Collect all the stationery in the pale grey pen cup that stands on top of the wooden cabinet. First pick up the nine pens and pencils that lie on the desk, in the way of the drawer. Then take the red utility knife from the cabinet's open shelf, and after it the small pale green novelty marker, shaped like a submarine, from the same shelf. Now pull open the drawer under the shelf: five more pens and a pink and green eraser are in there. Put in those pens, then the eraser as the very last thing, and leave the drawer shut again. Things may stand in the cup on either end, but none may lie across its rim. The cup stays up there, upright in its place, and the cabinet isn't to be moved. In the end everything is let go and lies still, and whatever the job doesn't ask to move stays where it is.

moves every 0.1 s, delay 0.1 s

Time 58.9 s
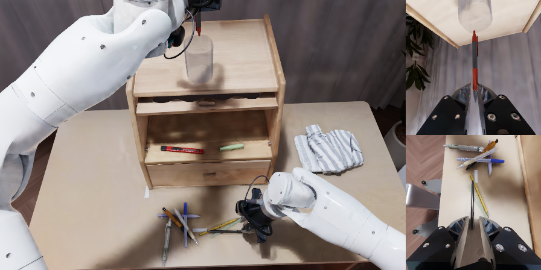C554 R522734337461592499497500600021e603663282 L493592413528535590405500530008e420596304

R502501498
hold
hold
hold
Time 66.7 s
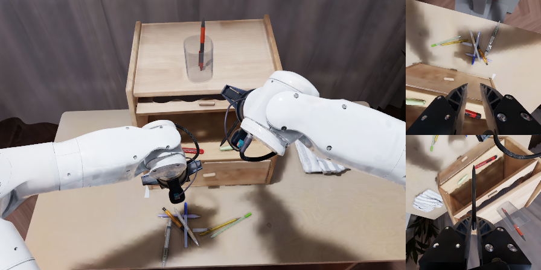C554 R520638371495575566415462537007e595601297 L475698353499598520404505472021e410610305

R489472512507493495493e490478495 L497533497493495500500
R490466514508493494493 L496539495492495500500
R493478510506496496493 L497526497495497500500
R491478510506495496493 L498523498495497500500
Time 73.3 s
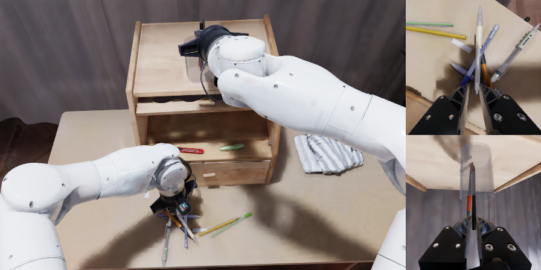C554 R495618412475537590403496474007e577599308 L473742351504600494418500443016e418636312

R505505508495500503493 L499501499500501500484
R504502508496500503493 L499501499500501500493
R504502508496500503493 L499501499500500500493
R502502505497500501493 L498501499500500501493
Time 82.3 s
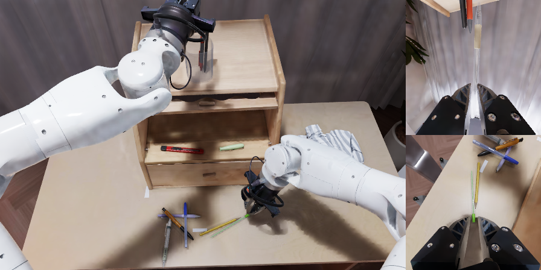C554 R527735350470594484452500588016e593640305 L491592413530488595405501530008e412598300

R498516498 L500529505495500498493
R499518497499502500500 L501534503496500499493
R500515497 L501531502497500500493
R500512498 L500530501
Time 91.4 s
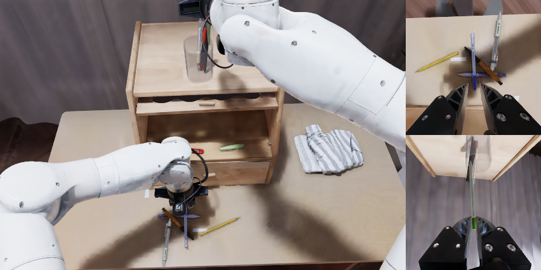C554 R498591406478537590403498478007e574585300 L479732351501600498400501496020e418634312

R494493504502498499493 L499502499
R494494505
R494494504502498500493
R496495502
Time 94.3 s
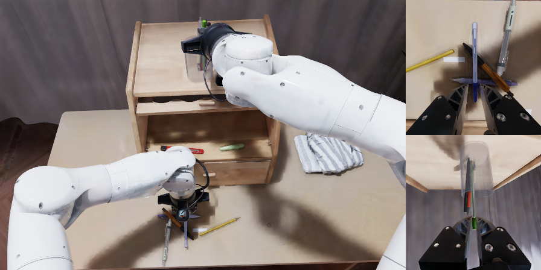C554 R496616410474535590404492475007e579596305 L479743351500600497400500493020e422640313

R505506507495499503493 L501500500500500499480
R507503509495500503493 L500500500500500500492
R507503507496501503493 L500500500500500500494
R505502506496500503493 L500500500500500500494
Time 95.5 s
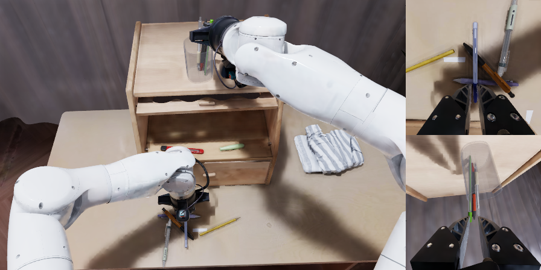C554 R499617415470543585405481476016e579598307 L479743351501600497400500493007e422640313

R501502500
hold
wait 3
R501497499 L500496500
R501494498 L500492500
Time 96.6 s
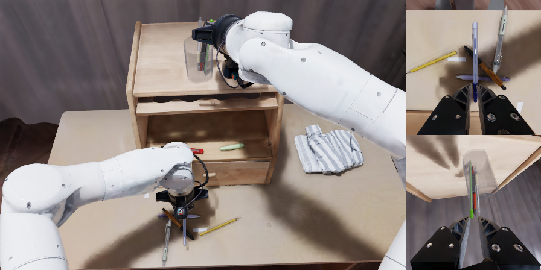C554 R501615410472547584404479480016e581596304 L478735351500600499400500494007e418636312

R506497474494504503500 L499466501507502498494
R504503474494505503500 L498466501508502498494
R504511472491506503500 L497464501509502499494
R502513470491505504500 L498461501510502499494e480489487
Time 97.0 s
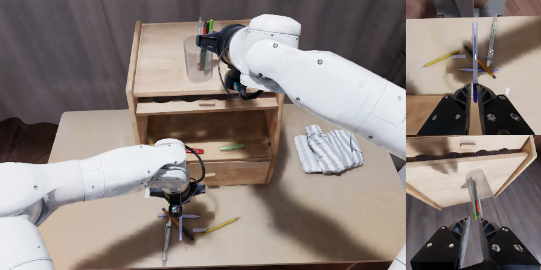C554 R505617399477555580404474490016e585595301 L477721351502600510400502496007e411629309

R501506481495503503500e506505499 L499474501507502499494e486496491
R499511481494503502500e504506501 L500475501507502498494
R498520476492505503500 L498468503509502498494
R497523472491506504500 L498461505510502498494
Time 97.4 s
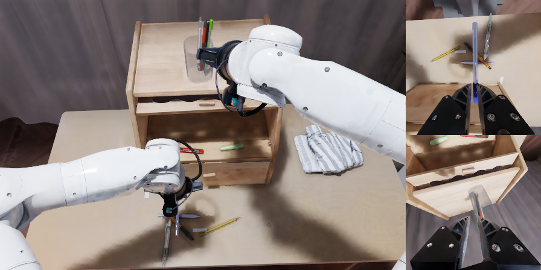C554 R505622390480563575405469500016e587596300 L476710351503598521400504499007e405626304

R498515481494504502500 L499474503507501499494
R499515484494503502500 L499474504507501499494
R499522479492505503500 L498468505509502499494
R499527476490506504500 L499461508511502498494
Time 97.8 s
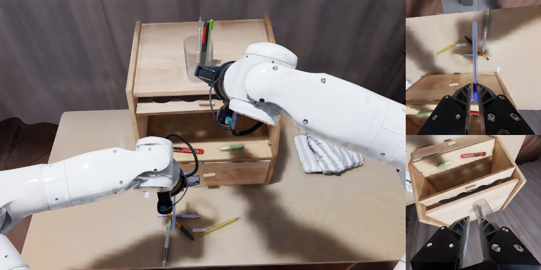C554 R505631380483571569407466512016e588597300 L475696353506594534400505502007e400621300

R498517484494504502500 L500474504507501499494
R500518487494504502500 L499474504507501499494
R500526483492505503500 L499467505509502498494
R501532481490506504500 L498461507511502498494
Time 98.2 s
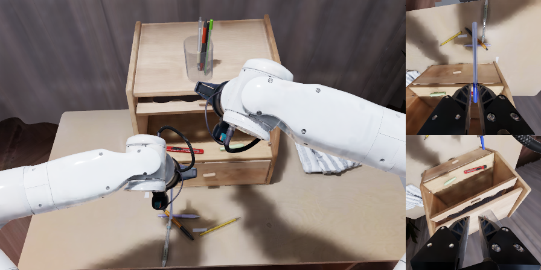C554 R505639374485576563409464521016e588598300 L474686355508590542400507504007e397618296

R501521487493504502500 L499474504507501499494
R501521488493504502500e500499499 L499474504507501499494
R501527485492505503500e501501500 L499467506509502499494
R502532483491506503500 L499461507511502499494
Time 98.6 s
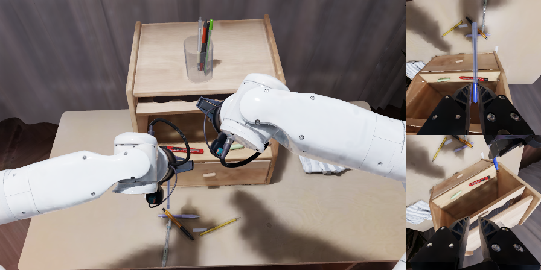C554 R506649368486583555413463532016e589600301 L473674357510585552400508506007e394616292

R501522488494504502500 L499474504507501499494
R501523489493504502500 L500474506507501499494
R502528487491506504500 L501468509509502499494
R504535485490506504500 L502462511511502498494
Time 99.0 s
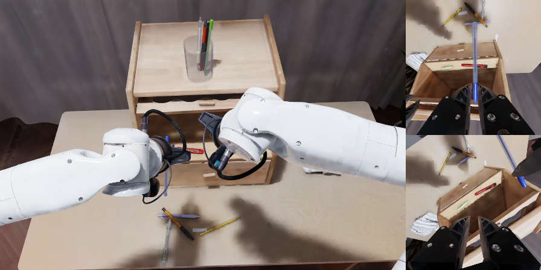C554 R507659362486588546417464543016e589602302 L473662359512578561401508509007e393614289

R503522491494504502500 L502476507507502499494
R503522493494504502500 L503477509507502499494
R504529491491506504500 L505471514509502498494
R506537489489507504500 L506464517511502498494
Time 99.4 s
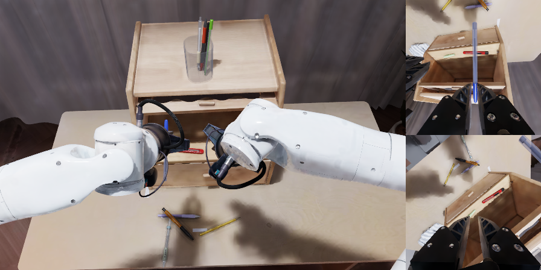C554 R508672357486592536423467554016e591607303 L474650364515569571401508513007e392612288

R504523494494504502500 L504477511507501499494
R505522495494504502500 L505478511507501499494
R506529494492506503500 L506471516509502499494
R508536493490507504500 L507465518510502498494
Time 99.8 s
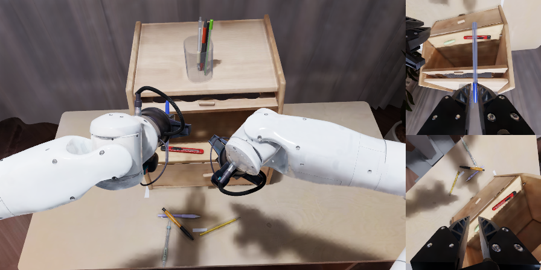C554 R510681355485595528427470561016e592612304 L475641369517561578401507515007e393610288

R505523496493505503500 L505477512506501498494
R506524495493505502500 L506477512507501499494
R506530494492506503500 L507471516509502499494
R508536492490507504500 L507466517510502498494
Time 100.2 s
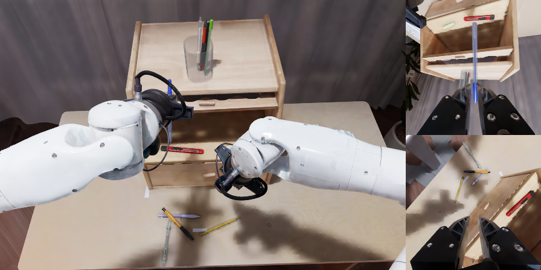C554 R512693352483597519433474569016e594617304 L478631375519552584402507518007e394609289

R506523496493505503500 L504477511507501499494
R506523496493505502500 L505477511507501499494
R505529495492506503500 L507471516509502498494
R507536492490507503500 L507466518510502498494
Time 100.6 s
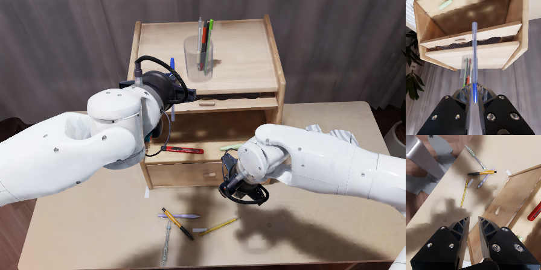C554 R514704350480597509439480577016e595623304 L480620381521541589402506521007e395608290

R506524495494505502500 L504478511506501499494
R504524497494505503500e501518499 L505479513507501499494e504503506
R502531497491506504500 L507473519510502498494e506504509
R503538495489508504500 L509473522510502498494
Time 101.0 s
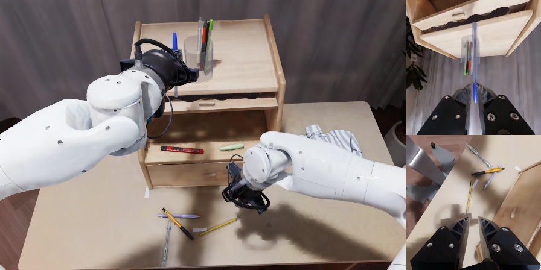C554 R516715347476597500446487583016e595630304 L482610387524529593403504523007e397607292

R501523498494505502500 L505484514505501499494
R500519498495503501500 L506488517505502499494
R497522500494504502500 L508483526509502498494
R498526499493505503500 L507485529509501498494
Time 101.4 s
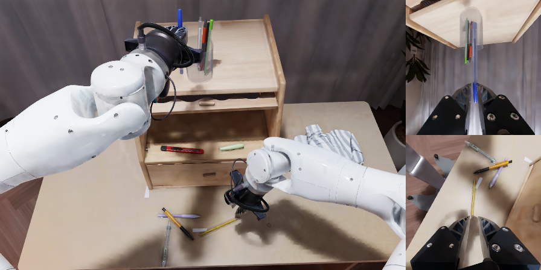C554 R517727346472596490453495588016e594636305 L485600397527516595404503527007e401608296

R499517499496503502500 L504492518505501499494
R499510500498502501500 L504494516504501499494
R497507501498502501500 L505493517505501499494
R498507501 L504496516504501500494
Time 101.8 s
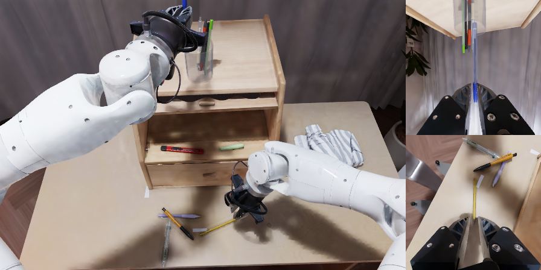C554 R517732345470595487456499590016e592640306 L487597404528509596404502528007e404608299

R498505502499501501500 L503497513503500500494
R498504501 L503497511503500499494e506506507
R498503501 L503498508e504507506
R498501501 L502498507502501499494
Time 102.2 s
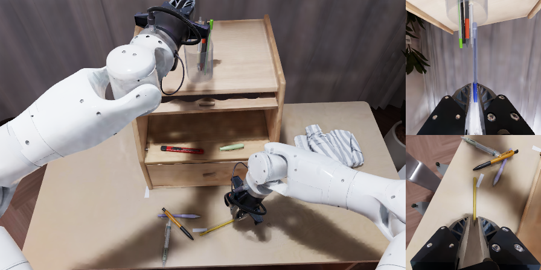C554 R516734345469594486457500591016e591641306 L488595409529504596404500529007e406609302

R499500502 L503496506
R499500502 L502497507502501500494
L503497507
L501500505
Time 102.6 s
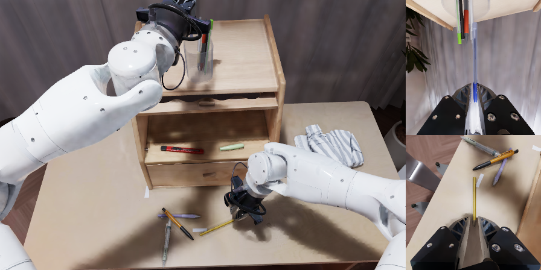C554 R516734345469594486458500591016e591641306 L489594411530501595405500530007e407610303

L501500502
hold
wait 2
R499505499499501500500 L501509500501500499494
R498511499 L501518500502500499494
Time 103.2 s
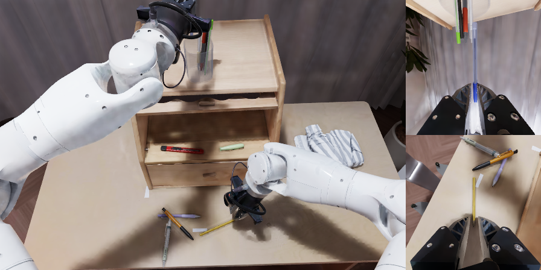C554 R516735345469594486458500591016e591641306 L489594412530500595405500530007e408611303

R497516498 L500531501
R497518498 L499536501501500500494
R499515498 L499529500
R500512498 L500531500
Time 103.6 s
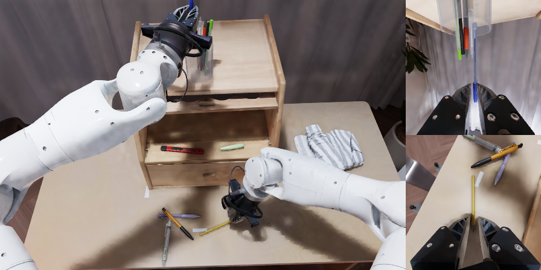C554 R514741345468594485458500591016e589644307 L489607413530498595405500530007e406616304

R501510499 L500529499
R501508499 L499531500
R501506500 L499523502498500500494
R501505500 L499518504497500500494e501511502
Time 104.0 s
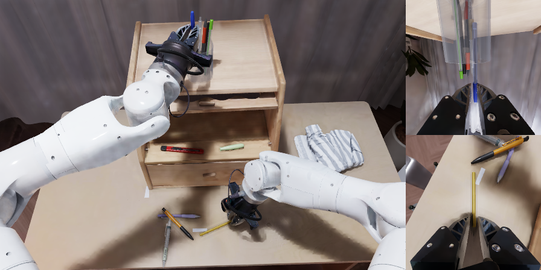C554 R514744345468594485459500591016e588646307 L489617413530498595405500530007e406620304

R501505499 L500515504497500500494e501510502
R501503499 L501509502
R501502499500500499484 L501504504496500500494
R501501500500500499484 L501502507494500501494
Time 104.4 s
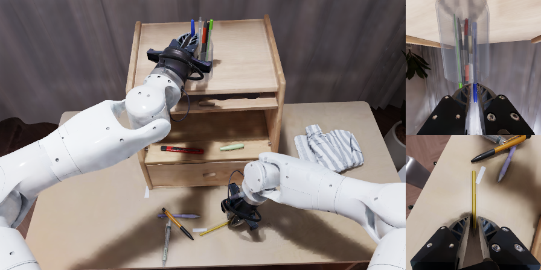C554 R514745345469594485459500591006e587646307 L489623414530504595405501530007e406622305

R501501500500500500494 L501498508494500500494
R502501500500500500494 L500497507495500500494
R502501500500500500494 L500497507495500500494
R502501500 L501497507495500500494
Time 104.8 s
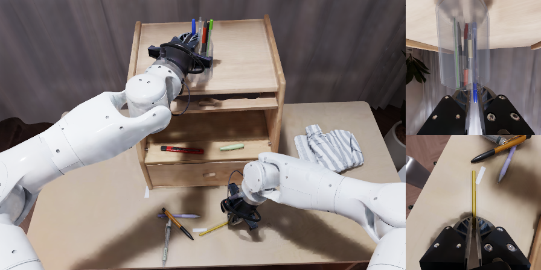C554 R514745345469594485458500591006e587646308 L489624417530512595405503530007e408621306

L501496504
L500497501499500500514
L500498500500500500509
L500497500500500500506
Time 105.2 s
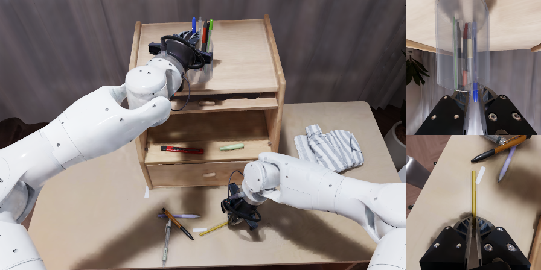C554 R514745345468594485458500591006e587646307 L490624418530515594405504530016e409620307

L500497500
L500497500
L500498500
hold
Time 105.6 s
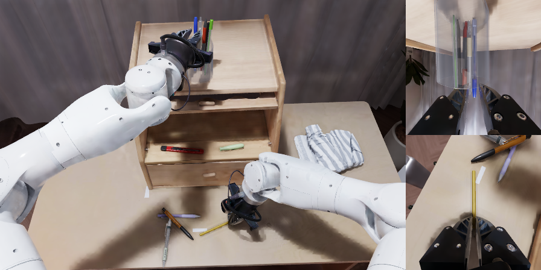C554 R514745345468594485458500591006e588646307 L489623418530515594405504530016e409620307

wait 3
R500496500 L500496499
R500492500 L500493498
R500480500501499499494 L496489491499499499500
R497469500503498499494 L492488485497498499500
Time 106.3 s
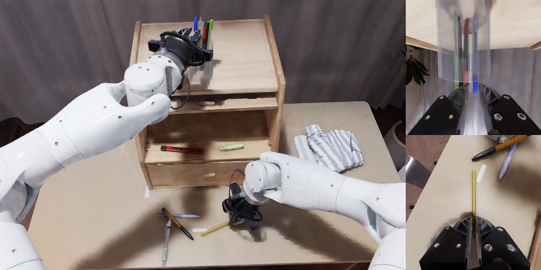C554 R516743344470594485459501591006e589644307 L489621417530516594405505529016e408619306

R496462502505496499494 L489490479495497499500
R496459502507494498494 L488494474493496499500
R496460502507495498494 L489496474493496499500
R496461501508494498494 L490501473493495498500
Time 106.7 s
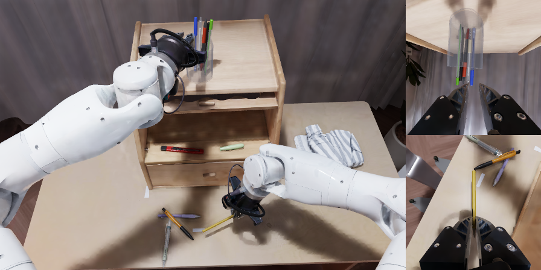C554 R516729345475596491454496589006e592637306 L484618407525525594403509523016e404617302

R497460502509493497494 L488507470492495498500
R497458502510492497494e507485495 L489509468491495498500
R497470502507494498494e505492496 L492505479494496499500e494504496
R496471503506495499494 L495506479495497499500e495505497
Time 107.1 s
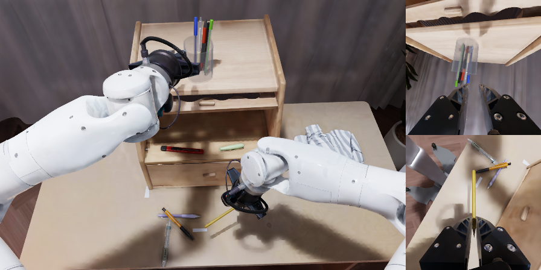C554 R517717346480598500447489584006e595631305 L480621397519534592402514515016e401616299

R497465505508493497494 L491515474491495498500
R496458507511492496494 L490516469490495498500
R496471504507495498494 L493509480494497499500
R497471505507495498494 L494510482495496499507
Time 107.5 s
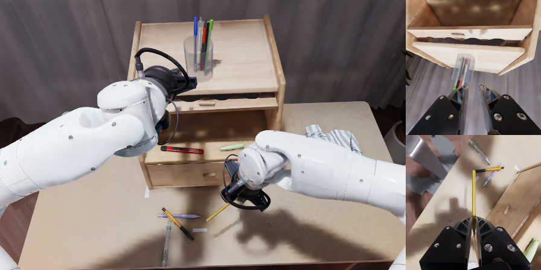C554 R517705348484598509440483578006e595626304 L477626387515545588402518508016e398617297

R498466507508493496494 L493517477492494498507
R496459509510492496494 L493519473491495498500
R495471506507494498494 L495512482494497499500
R496471505507494498494 L496515485494496499500
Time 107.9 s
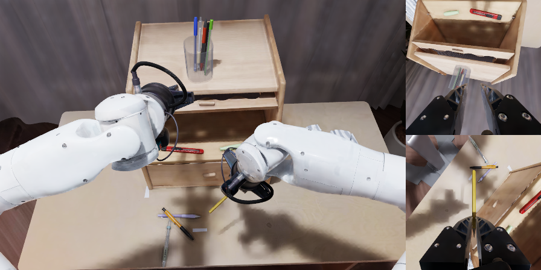C554 R517693351488598518433478571006e595620303 L475633378511554584402521499022e397617296

R497466507509493496494 L495523482492494498500e498493496
R496460509510492496494 L496528479490495498500e498491495
R496472505507494497494 L495519486493496500500
R496472506507494497494 L496520488494496500500
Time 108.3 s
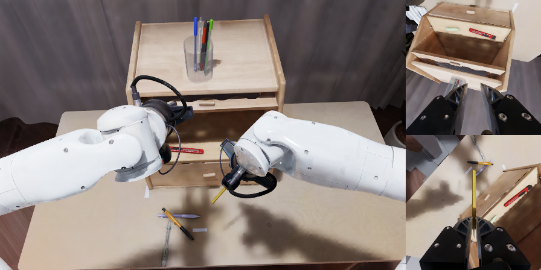C554 R517681355491595529426474562006e595614302 L474642370507563577403523489022e396615294

R496466507508493496494 L497528485492495499500
R496460509510492496494 L498535482489495498500e501495499
R496472505507494497494e497478493 L499524487492496499500e500490497
R495472505507494497494e496477493 L496521490494496500500
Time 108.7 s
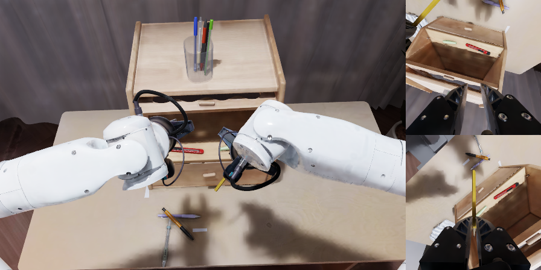C554 R517669358493592538420472553006e594608300 L473652365504572570405524480022e397615295

R495467509509493496494 L496529487492495499500
R494462511510493496494 L496536484489494498500
R495473506507495497494 L497524489492496499500e501493499
R493473508507494497494 L496524492493496499500e501491498
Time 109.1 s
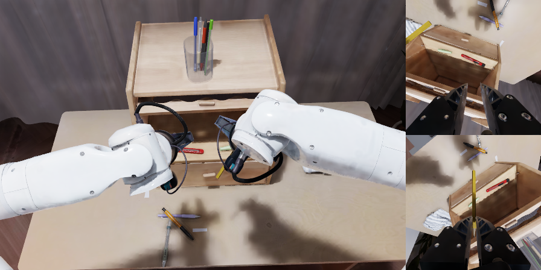C554 R517659362494588547415471545006e593602298 L473662360502579562407524472022e397615295

R491469511509493496494e491478494 L494528494492495499500
R490462514510493496494e490475493 L493536491490494499500
R493474508507495496494 L495525494493496499500
R492476509507495497494 L495526495493496499500
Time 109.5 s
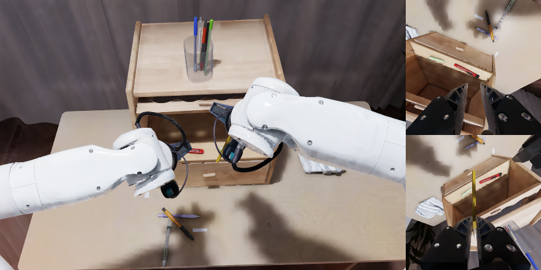C554 R514646367495582557410471534006e590595297 L471674357500585552410522463022e398614295

R489471512508493496494 L494532495491495498500e502500502
R487464515510493495494 L492538493489494498500e502500502
R489474509507495497494e491484495 L492524498493496500500
R489475508507494497494e492485494 L493525497493496499500
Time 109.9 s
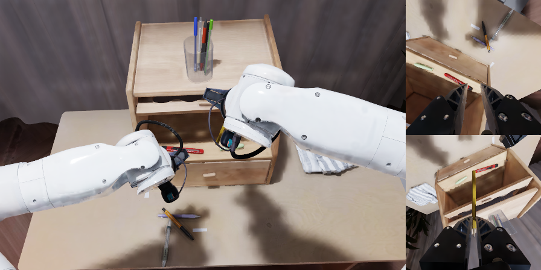C554 R511636372494576565407473523006e587591296 L468685355499591542413520455022e398616296

R490470512509493495494 L493532495491495498500
R488465514510493496494 L491538494489494498500
R490476508506495497494 L494526496493496499500
R490475508506495497494 L494526496493496499500
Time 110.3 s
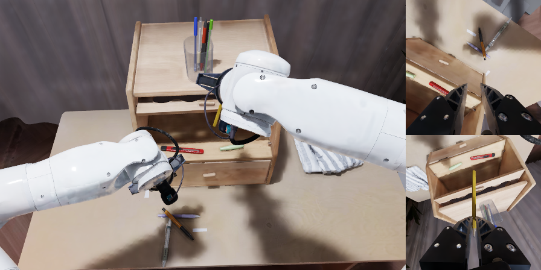C554 R509627377493569572404476514006e585587295 L466696354500595532416517448022e398619298

R488469511508493496494 L494532495491495499500e504507505
R486464513510492496494 L492538493489494499500e505509506
R489475508507495497494 L494525496493496499500
R489476510507495497494 L495527496493495499500
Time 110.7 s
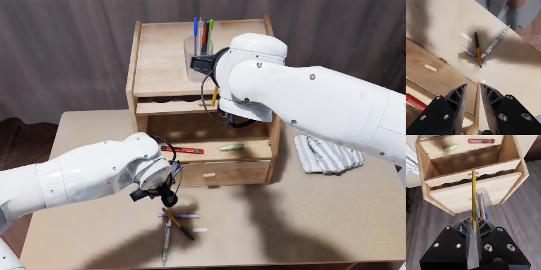C554 R505615383491561579402480504006e582585295 L464708352500598520421512440022e400623300

R487472515509493496494 L496533496490494498500
R486468517510492496494 L495540495488494498500
R490480509506495497494 L496525497493496500500
R490484513506495497494 L498521497495497500500
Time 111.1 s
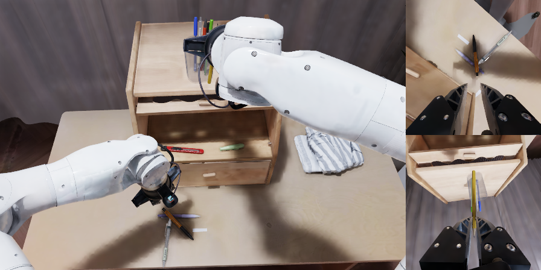C554 R502606390487552584401485493006e579584296 L463720351502600508425507434022e403628303

R486481522508493495494 L500524498493496499500
R486482525509493495494 L500528497492496499500
R489489514505496497494 L499518498495497499500
R491493512504496498494 L499512498497498500500
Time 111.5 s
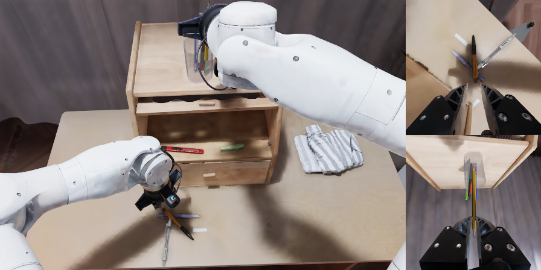C554 R499599398483544588401492485006e576584297 L464727351504600500428503430022e405632305

R489491514505495498494e494505508 L500509499498499500500
R491494514504496498494 L500509498498499500500
R490495510503497499494 L499507498
R491494507503497498494 L500506498498499500500
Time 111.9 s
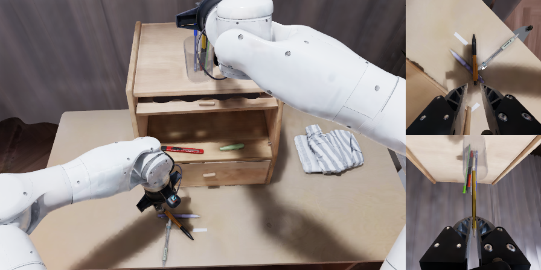C554 R496596405480538590402496480006e574585300 L464730351504600498430501429022e407634306

R492496505502497498494 L500505498
R493497504 L499504498
R493497503502498499494 L499503498
R493496503503498499494 L499502498
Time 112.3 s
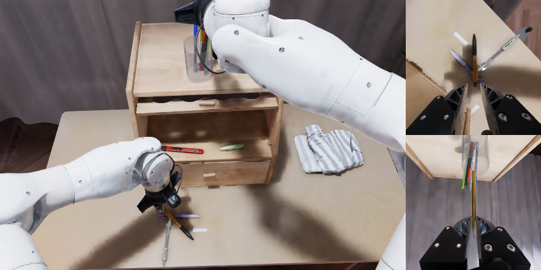C554 R495595408479537591403498478006e572586301 L464731351504600497430501428022e407634306

R493497504502498499494 L499502498
R493497503 L499501499
R494498500
R495498498
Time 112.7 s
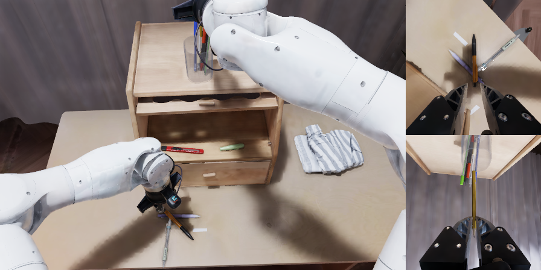C554 R494595410478535591403500476006e571586302 L464732350504600497430501428022e407634306

R495499498
R495499497
R495499497
R495499497
R496499497
R497498498
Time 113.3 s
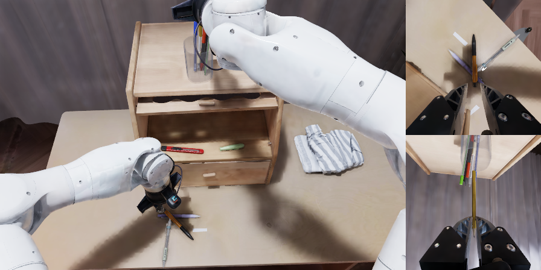C554 R494595410478535591403500476006e571586302 L464732350504600497430500428022e407634306

R498499499
hold
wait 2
R500508499 L501506500
R500517499 L501511500
